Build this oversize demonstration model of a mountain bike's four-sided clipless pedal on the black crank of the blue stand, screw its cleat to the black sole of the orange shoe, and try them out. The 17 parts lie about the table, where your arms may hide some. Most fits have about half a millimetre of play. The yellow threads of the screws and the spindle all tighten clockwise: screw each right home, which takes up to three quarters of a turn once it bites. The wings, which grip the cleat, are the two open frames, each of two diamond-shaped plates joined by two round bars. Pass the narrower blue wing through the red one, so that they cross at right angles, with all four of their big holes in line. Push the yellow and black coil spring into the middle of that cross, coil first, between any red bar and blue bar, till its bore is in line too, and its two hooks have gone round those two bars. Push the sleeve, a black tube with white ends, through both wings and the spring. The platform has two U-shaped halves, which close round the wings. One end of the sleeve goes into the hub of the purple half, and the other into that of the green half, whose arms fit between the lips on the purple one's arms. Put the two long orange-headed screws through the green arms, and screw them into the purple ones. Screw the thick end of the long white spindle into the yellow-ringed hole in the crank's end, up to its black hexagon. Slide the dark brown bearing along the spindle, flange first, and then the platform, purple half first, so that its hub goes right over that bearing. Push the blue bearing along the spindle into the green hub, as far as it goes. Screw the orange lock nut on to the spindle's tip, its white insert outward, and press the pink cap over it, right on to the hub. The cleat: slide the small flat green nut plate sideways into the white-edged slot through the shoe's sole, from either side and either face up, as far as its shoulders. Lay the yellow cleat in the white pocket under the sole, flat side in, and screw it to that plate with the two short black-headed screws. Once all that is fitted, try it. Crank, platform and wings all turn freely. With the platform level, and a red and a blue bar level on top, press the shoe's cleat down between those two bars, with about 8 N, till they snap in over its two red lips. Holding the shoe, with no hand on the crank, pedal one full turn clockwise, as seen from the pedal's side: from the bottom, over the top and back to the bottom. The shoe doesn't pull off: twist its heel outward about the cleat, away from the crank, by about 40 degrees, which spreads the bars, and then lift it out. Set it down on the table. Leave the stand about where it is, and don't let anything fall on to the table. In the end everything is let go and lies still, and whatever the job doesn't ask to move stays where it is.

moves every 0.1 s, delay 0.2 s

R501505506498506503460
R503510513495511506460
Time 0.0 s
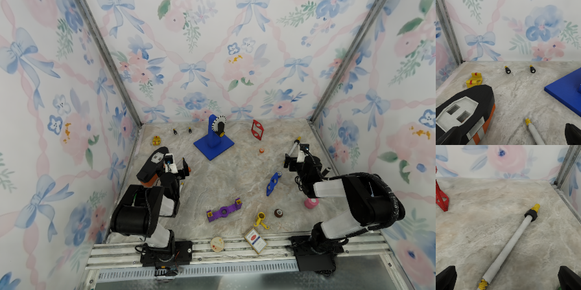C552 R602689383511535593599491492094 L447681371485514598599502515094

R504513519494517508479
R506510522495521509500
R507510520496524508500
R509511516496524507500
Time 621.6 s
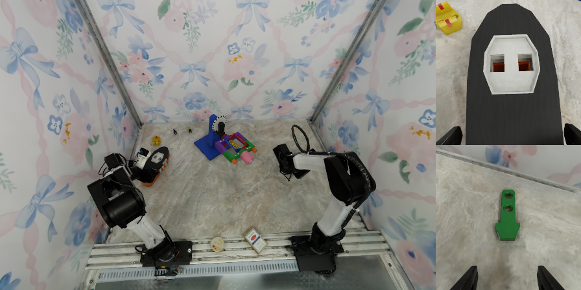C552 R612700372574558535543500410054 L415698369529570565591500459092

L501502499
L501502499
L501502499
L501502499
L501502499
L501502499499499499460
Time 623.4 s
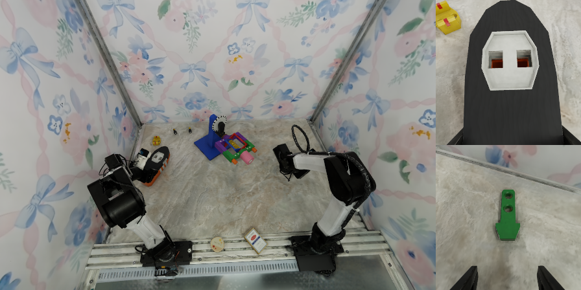C552 R612700372574558535543500410054 L415699369529570565591500458074

R521519506499502500500
R518521505
R513519503
R514518502
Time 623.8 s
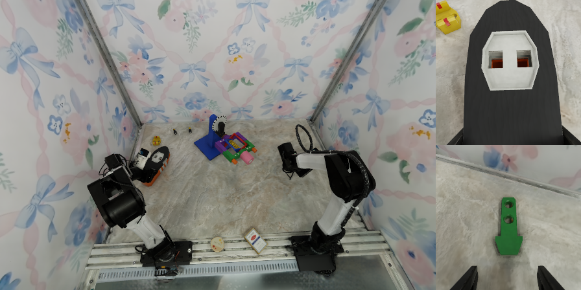C552 R618702375574557534541501409054 L415699369529570565591500458074

R513516502
R510515501
R510516500
R509516499
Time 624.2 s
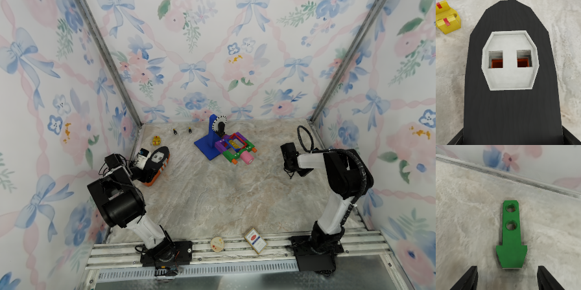C552 R621705377574557534541501409054 L415699369530570565591500458074

R511516499
R509514497
R508514497
R508514498
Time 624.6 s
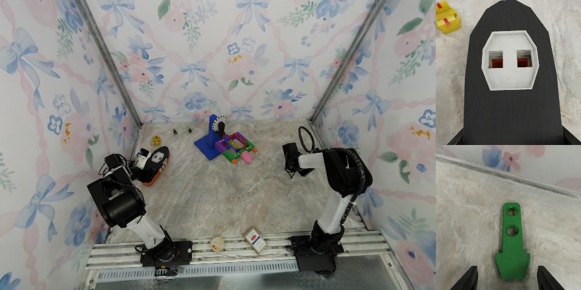C552 R623707379574557534541501409054 L415699369530570565591500458074

R510516498
R510515497
R507513496
R504511496
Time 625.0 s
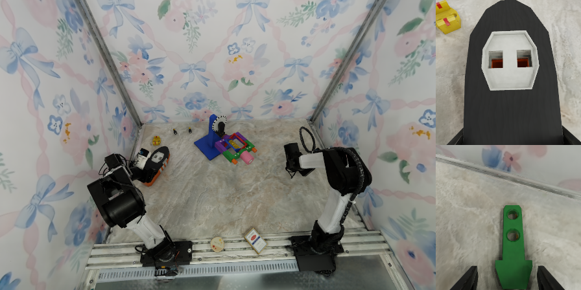C552 R625708380574557535541501409054 L415699369530570565591500458074

R503511495
R503511495
R503509495
R502505497
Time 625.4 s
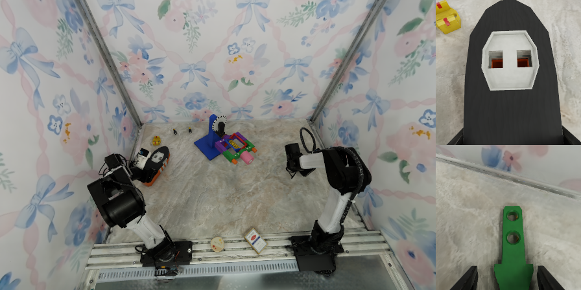C552 R626709380574557535542501409054 L415699369530570565591500458074

hold
hold
hold
hold
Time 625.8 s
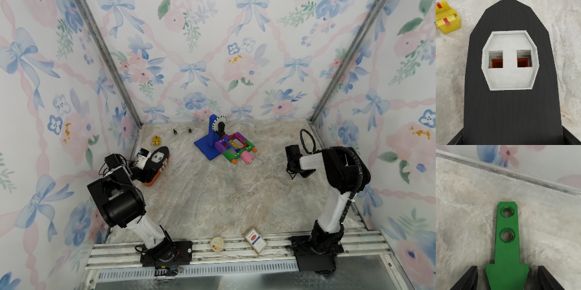C552 R626711379574558534541500409054 L415699369529570565591500458074

hold
R500500500500500499460
R500500500500500499460
R500500500500500499464
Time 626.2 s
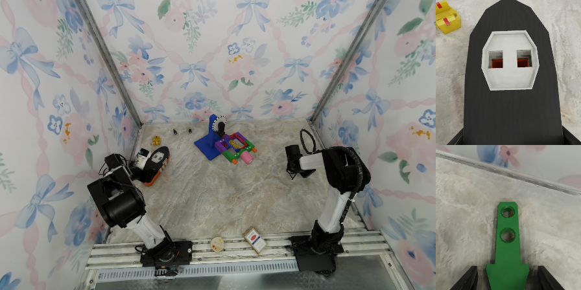C552 R626711379574558534541500409046 L415699369529570565591500458074

R500500500500500499464
R500500500500500499464
hold
hold
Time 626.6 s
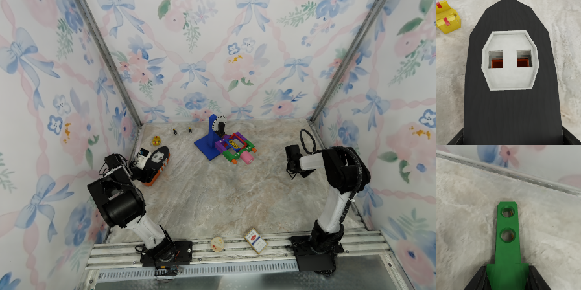C552 R626711379574558534541501409037 L415699369529571564591500458074

hold
hold
R493479502500499500490 L508483498500503500490
R485458505500497500490 L517466496499507501490
R474450508500495500490 L524467493499511501490
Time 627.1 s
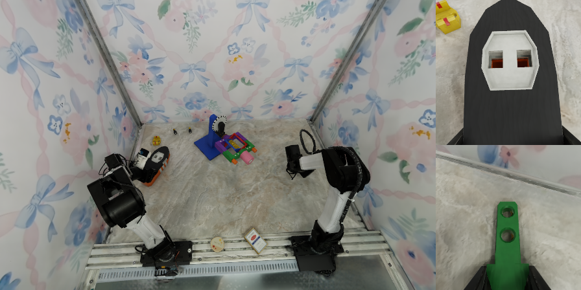C552 R626711379574557534541500409037 L415698369529571564591500458074

R466445513503493500490 L533470491501516501490
R463452512503493501490 L535474494505518501490
R476467504501496500490 L526474500508515501490
R476469501501497500490 L525475501510515500490
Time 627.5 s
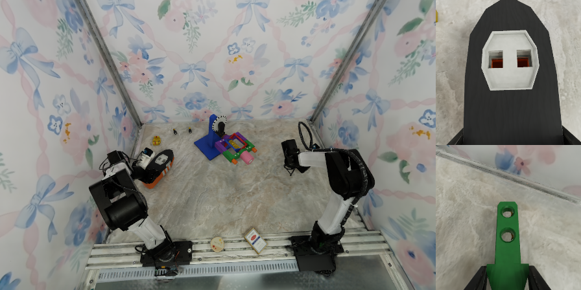C552 R618701382572558539548499412037 L422696365534577554587495452074

R473466501502496500490 L526477501511517500490
R465459504503495500490 L531479499511519500490
R472461504505496501490 L528479501511516499490
R474461501505496501490 L529480499510516497490
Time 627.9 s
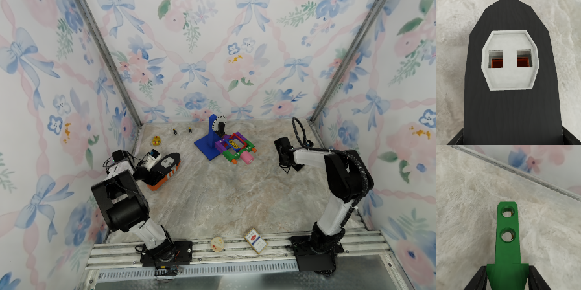C552 R609696382569560541554496416037 L428696362540579547581495441074

R474462496504496500490 L530481496510516497490
R468458497504495500490 L534482494510518496490
R473461499505496501490 L531482495510516495490
R475460495505496501490 L531482494510516494490
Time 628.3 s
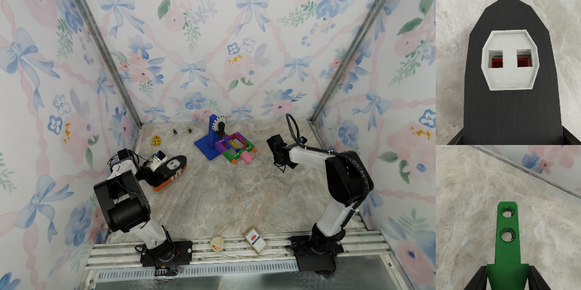C552 R599690382565560546560496420037 L434696360544580541572496431074

R476459491504496501490 L532483492509517494490
R470455490504495501490 L537483489509518493490
R475460493504496501490 L533483491509515492490
R477460489504496501490 L532483489509515492490
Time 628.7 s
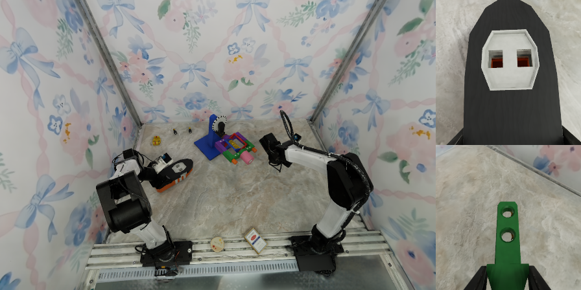C552 R589683381561560551566497425037 L440696357549580535561497421074

R479460484503496500490 L532483488508516491490
R475455482504494500490 L536483486508518491490
R480458486505496501490 L532483489508514491490
R482458484505496501490 L532483487508514490490
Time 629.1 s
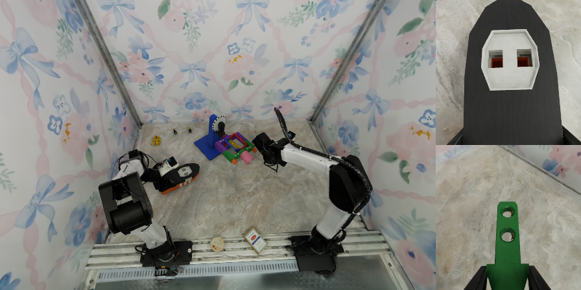C552 R580677378557560555571496430037 L447696353554580528550497413074

R483458481504496501490 L532482485508515489490
R479454477503494501490 L535483483507517489490
R484459481504495501490 L530482487507514489490
R488458478504496501490 L529484487507513488490
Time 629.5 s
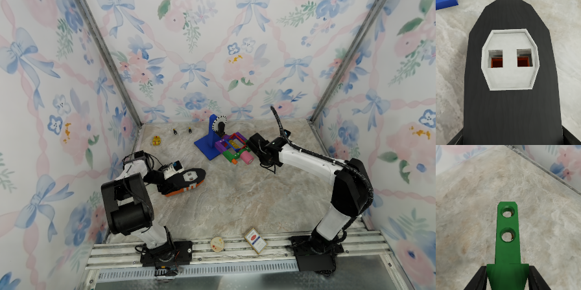C552 R571669374553560560577497436037 L453696348558579521537497407074

R490459475503496500490 L528485486507512488490
R486454471503494500490 L531487484507513487490
R489459476504495501490 L528486487506511488490
R491460475504495501490 L522485492505507489490
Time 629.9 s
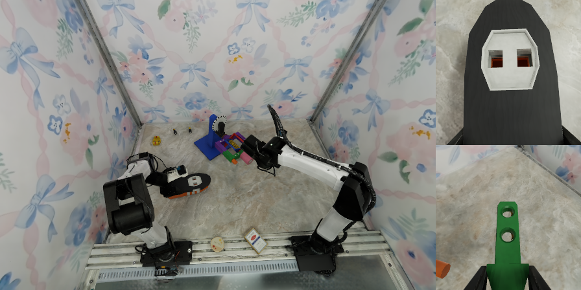C552 R564662368548560564581497442037 L458697344561578513525497403074

R490462473504494501490 L516484497505503490490
R485459470504492501490 L514484499505501490490
R490464475504494501490 L514484500505501490490
R487474481504495501490 L513484500505501490490
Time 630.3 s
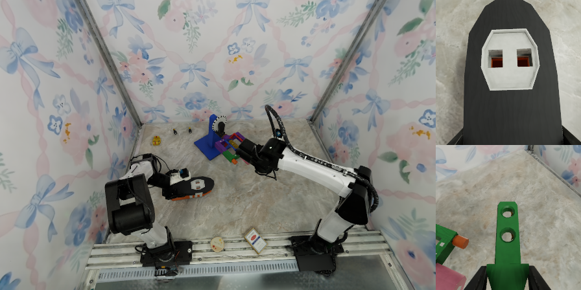C552 R557655360542560569586498450037 L460697341563577509518497402074

R481484485503494501490 L513484501505501490490
R471490486503492501490 L512487502504500490490
R475492490503494501490 L510490502502500492490
R475498492503495500490 L507493502501500494490
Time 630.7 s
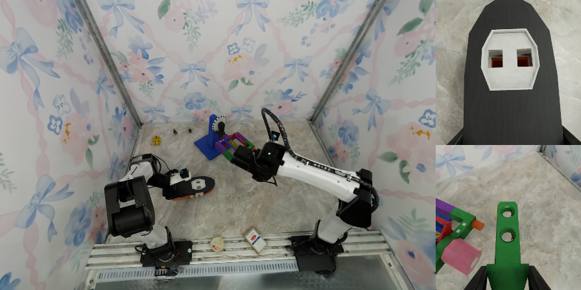C552 R549650354534559573591499458037 L462695341565575511517500401074

R473501493503495501490 L504495502501500496490
R466503492503493502490 L502497502
R471500493504494503490
R471500493504495503490
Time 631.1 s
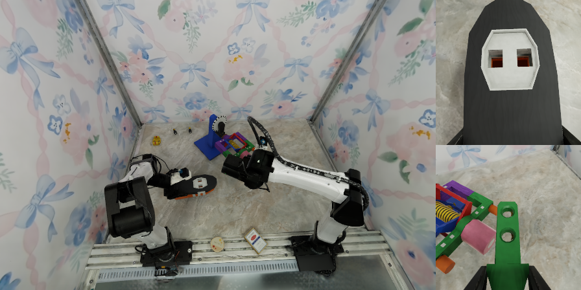C552 R540654351529559575594497466037 L464693341570571512517500401074

R469501492504494504490
R463504489504493503490
R471501491503495503490
R472501490503495503490
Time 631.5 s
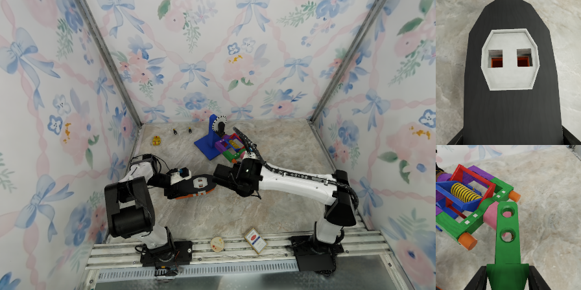C552 R530658347523559577596497473037 L464693341570570512517500401074

R471502489503495504490
R466505485503493504490
R472502488503494504490
R472503487503495504490
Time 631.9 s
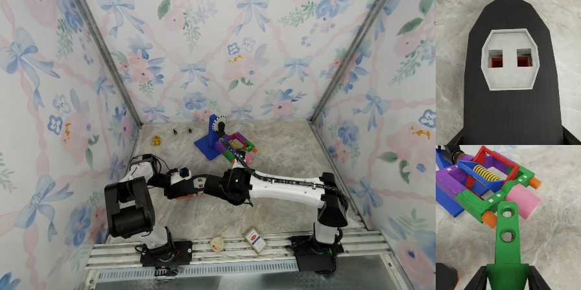C552 R521663343518559579598497481037 L464693341570570512517500401074

R472503485503494504490
R467507481503493503490
R473504484503494503490
R474504484503495503490
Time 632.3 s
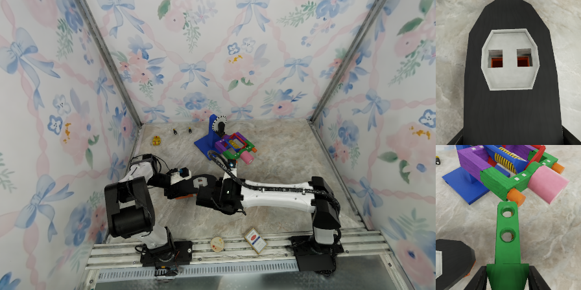C552 R512669337511559580599497488037 L464693342570570512517500401074

R474503483503495504490
R469506478503493504490
R475503482503494504490
R476504481502495504490
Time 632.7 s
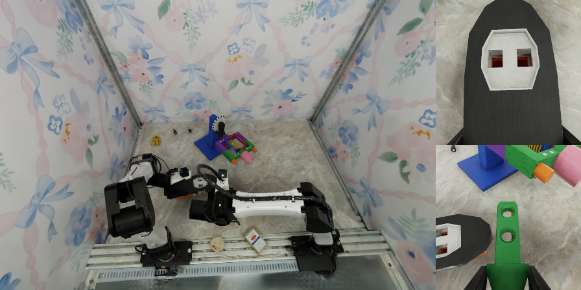C552 R504675331505559581600497496037 L464693342570570512517501401074

R476505480502495504490
R472510476502493503490
R477506479502494503490
R478507478502494503490
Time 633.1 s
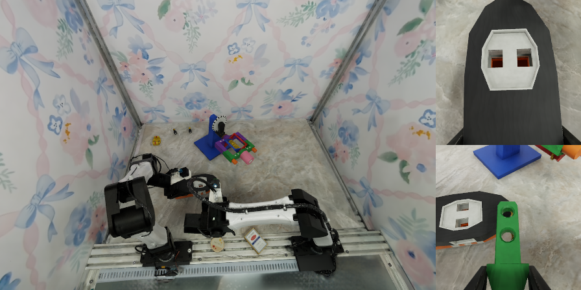C552 R497680323499559581600498503037 L464693342570570512517501401074

R479506479502495504490
R478508478502495504490
R480507479502495503490
R483506483502496503490
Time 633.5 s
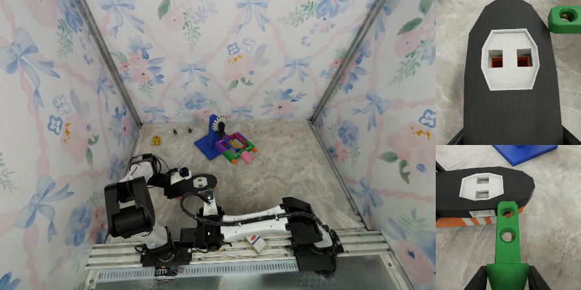C552 R492686316493558581599498510037 L464693342570570512517500401074

R486503489502497504490
R487501492502498504490
R489500493502498503490
R492499494502498502490
